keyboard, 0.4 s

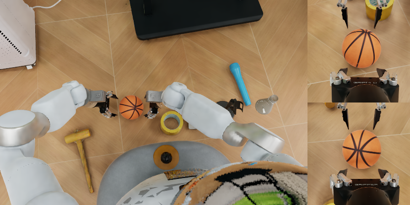R -42 1169 386, -43 89 14, 2 -15 99, 82. L -177 1171 387, 43 89 12, -2 15 -99, 78. Camera 1244, 0 94 33, 100 0 0

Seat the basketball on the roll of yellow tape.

R> a22 f23 w3 x1 L> d23 f23 w3
